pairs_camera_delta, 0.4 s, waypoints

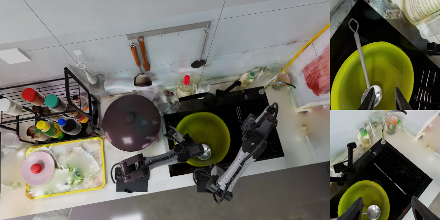R 431 53 1108, 38 -30 87, 81 56 -16, 71. L 115 150 1345, 11 -42 90, 68 -63 -38, 31. Camera 1423, -2 -26 -97

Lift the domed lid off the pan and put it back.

R: position x=+0 y=+0 z=+0 rotation rx=+0.1 ry=+0.1 rz=+0.0 grip=+1 | L: position x=-3 y=-7 z=-11 rotation rx=+2.8 ry=+0.5 rz=-1.4 grip=+1
